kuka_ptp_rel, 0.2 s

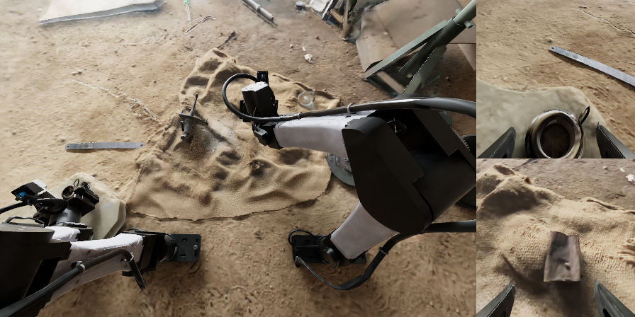R joints 32 110 57 15 26 19, 453 -39 101, 84 0 -55, 0 -100 0, 75. L joints 83 88 15 37 41 24, 142 519 74, 71 54 -45, 61 -79 2, 76. Camera 48 21 589, 38 1 -93, 1 -100 0

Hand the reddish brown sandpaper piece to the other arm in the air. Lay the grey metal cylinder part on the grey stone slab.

R: PTP_REL {A1 0.01, A2 -0.05, A3 0.06, A4 -0.09, A5 0.02, A6 0.00}
R: GRIP(75.7)
L: PTP_REL {A1 -0.45, A2 -9.93, A3 3.41, A4 -12.25, A5 -0.14, A6 -0.37}
L: GRIP(75.7)
